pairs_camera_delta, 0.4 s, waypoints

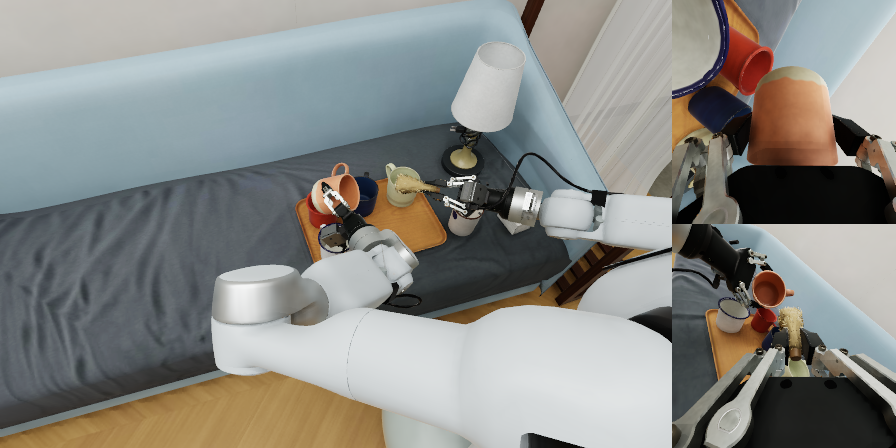R 205 -84 945, -88 -22 43, 23 -97 -2, 19. L -7 -74 1003, -36 -57 74, -55 -51 -66, 88. Camera 974, 0 -55 -84

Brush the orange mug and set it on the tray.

R: position x=-1 y=-21 z=-15 rotation rx=-2.3 ry=+3.6 rz=-7.2 grip=-19 | L: position x=+86 y=-44 z=+8 rotation rx=+1.2 ry=-6.7 rz=+11.0 grip=-40
